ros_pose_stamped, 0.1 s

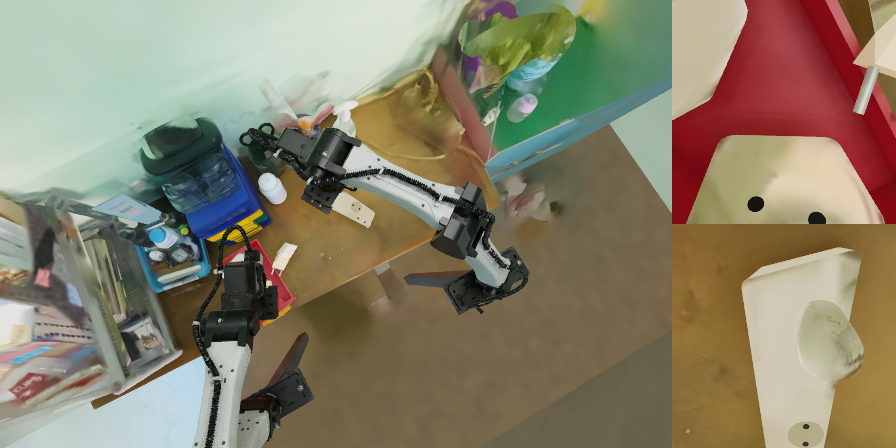R 372 -64 114, 1 1 -100, 50 -87 0, 78. L 237 197 66, 14 -6 -99, -45 -89 -1, 55. Camera 189 23 928, 13 -7 -99, -48 -88 0
right_pose: {position: {x: 0.3724, y: -0.0636, z: 0.1136}, orientation: {x: -0.967, y: -0.256, z: -0.006, w: 0.003}}
right_gripper: {position: 0.0776}
left_pose: {position: {x: 0.2366, y: 0.1968, z: 0.0661}, orientation: {x: 0.970, y: -0.231, z: 0.078, w: 0.014}}
left_gripper: {position: 0.0553}

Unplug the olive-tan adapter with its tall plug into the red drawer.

right_pose: {position: {x: 0.3723, y: -0.0635, z: 0.1135}, orientation: {x: -0.966, y: -0.257, z: -0.006, w: 0.003}}
right_gripper: {position: 0.0777}
left_pose: {position: {x: 0.2383, y: 0.1907, z: 0.1047}, orientation: {x: 0.957, y: -0.270, z: 0.099, w: 0.030}}
left_gripper: {position: 0.0142}
